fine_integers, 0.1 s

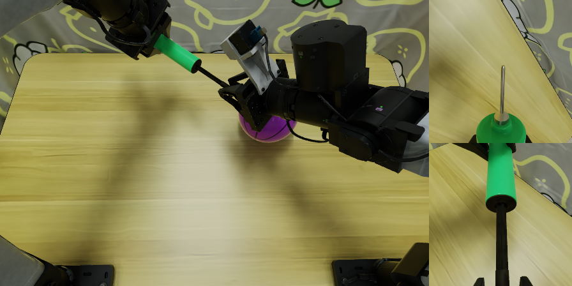R 319 -8 180, 53 66 -53, 78 -63 -1, 28. L 420 120 186, 38 -26 -89, 69 -56 46, 30. Camera 56 33 551, 39 -3 -92, -2 -100 3
31942,-813,18020,-21925,-10450,-12132,2753,42035,12004,18620,24463,11733,3319,2966

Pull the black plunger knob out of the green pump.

34945,3298,18669,-21792,-10293,-12447,1733,41284,10973,18721,24422,11397,2656,1676
